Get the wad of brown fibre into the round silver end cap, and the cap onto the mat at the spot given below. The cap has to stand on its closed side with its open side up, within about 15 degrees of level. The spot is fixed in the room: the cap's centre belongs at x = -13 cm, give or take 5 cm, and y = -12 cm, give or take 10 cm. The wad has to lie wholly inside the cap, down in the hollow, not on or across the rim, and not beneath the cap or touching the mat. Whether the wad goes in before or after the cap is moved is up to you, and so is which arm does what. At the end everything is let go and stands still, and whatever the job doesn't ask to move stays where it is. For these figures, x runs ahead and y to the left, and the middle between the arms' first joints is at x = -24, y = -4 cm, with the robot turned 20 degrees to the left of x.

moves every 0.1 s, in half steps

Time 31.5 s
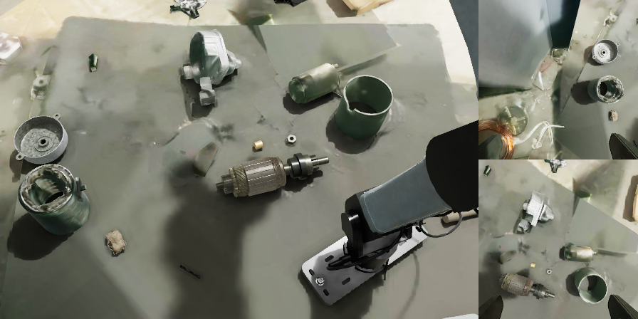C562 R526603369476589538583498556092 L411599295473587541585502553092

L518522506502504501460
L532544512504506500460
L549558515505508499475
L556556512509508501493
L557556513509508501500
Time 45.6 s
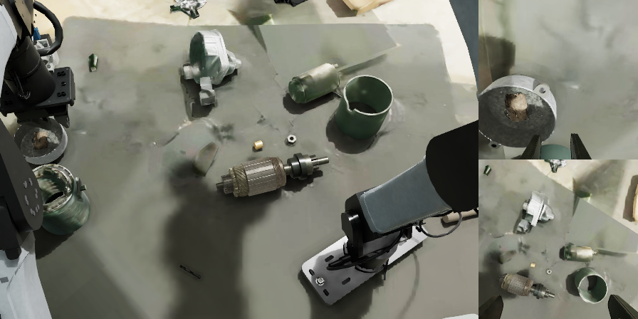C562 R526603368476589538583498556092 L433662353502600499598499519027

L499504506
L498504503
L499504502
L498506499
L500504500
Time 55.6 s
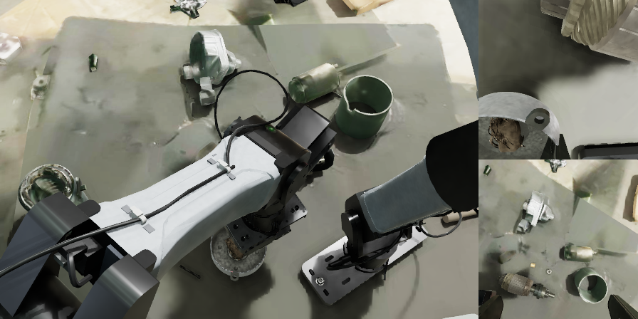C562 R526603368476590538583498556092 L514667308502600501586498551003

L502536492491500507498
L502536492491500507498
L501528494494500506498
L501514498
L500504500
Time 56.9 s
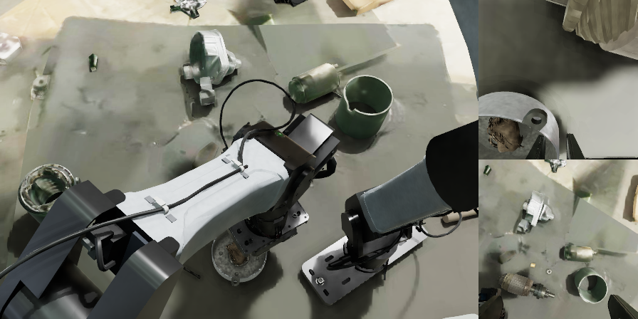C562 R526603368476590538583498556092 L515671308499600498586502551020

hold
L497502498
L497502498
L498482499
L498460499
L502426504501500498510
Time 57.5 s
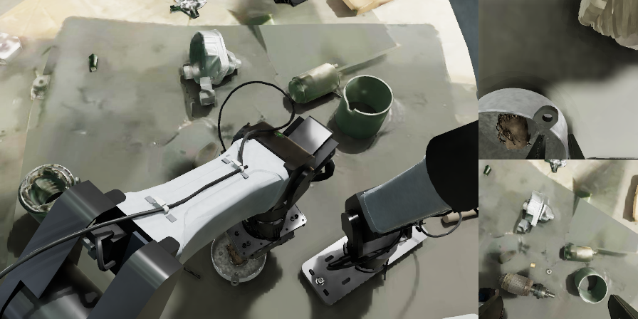C562 R526603368476590538583498556092 L513671306497600495586506551022

L511394513505500496510
L516368521510500492525
L516356521513500489521
L515392518513500489510
L511432516513500489500
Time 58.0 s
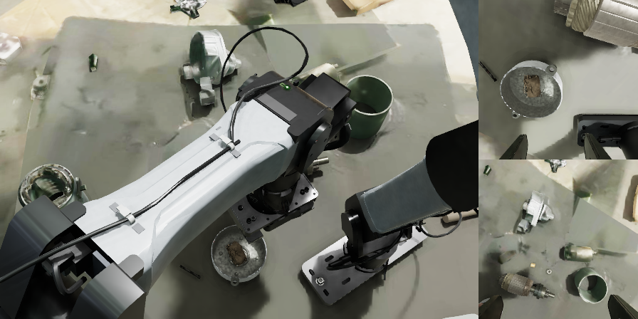C562 R526603368476590538583498556092 L515652307497600495586505551049

L505464507509500493500
L502472504505500496500
L502472504505500496500
L502472504505500496500
L503476506506500494500
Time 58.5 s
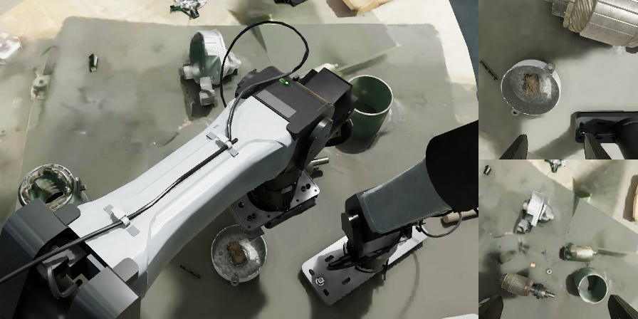C562 R526603368476590538583498556092 L515650307498600496586504551049

L502480504505500496500
L501488503
L499494502
hold
hold
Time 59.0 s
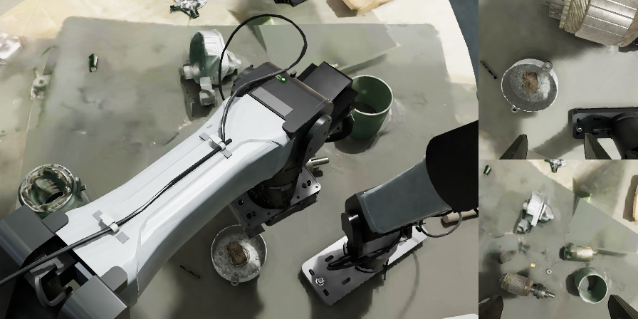C562 R526603368476590538583498556092 L515648308500600498586501551049

hold
hold
hold
hold
hold
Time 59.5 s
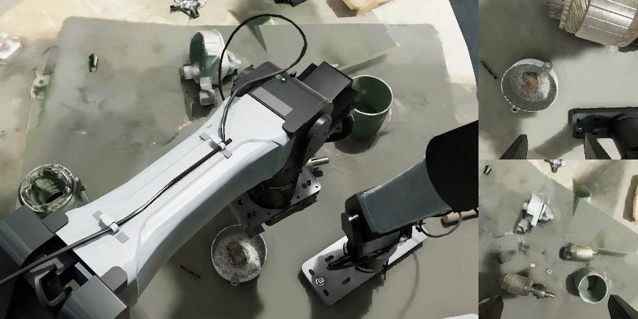C562 R526603368476590538583498556092 L515648308500600498586501551049

hold
hold
hold
hold
hold
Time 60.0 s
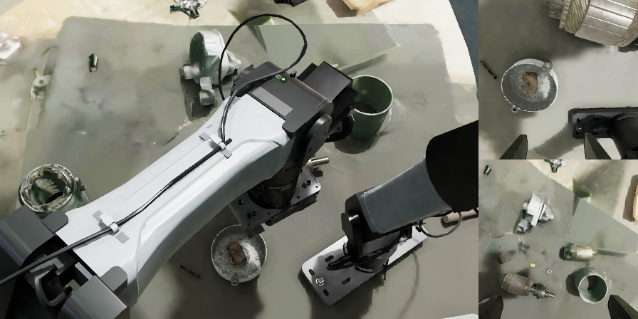C562 R526603368476590538583498556092 L515648308500600498586501551049

done
